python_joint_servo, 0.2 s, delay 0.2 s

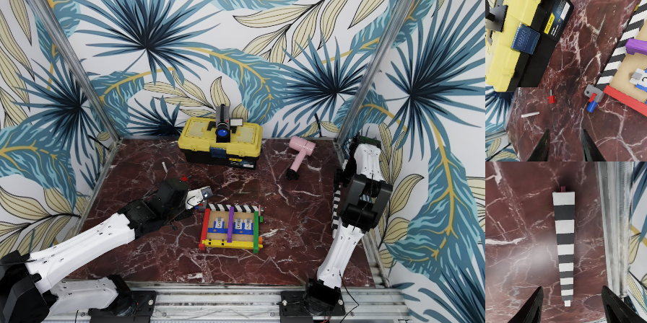R joints -23 128 115 -82 5 -7, 375 -480 95, -13 -3 -99, -28 -96 7, 55. L joints -43 71 52 -26 -19 38, 297 106 189, 71 -21 -68, -70 -37 -61, 30. Camera -109 -63 898, 62 -1 -79, 0 -100 2
right.servo_j([-0.409, 2.235, 2.009, -1.428, 0.082, -0.118])
right.gripper.move(0.055)
left.servo_j([-0.744, 1.240, 0.914, -0.456, -0.339, 0.658])
left.gripper.move(0.030)

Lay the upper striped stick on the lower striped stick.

right.servo_j([-0.429, 2.291, 1.972, -1.425, 0.037, -0.157])
right.gripper.move(0.056)
left.gripper.move(0.029)
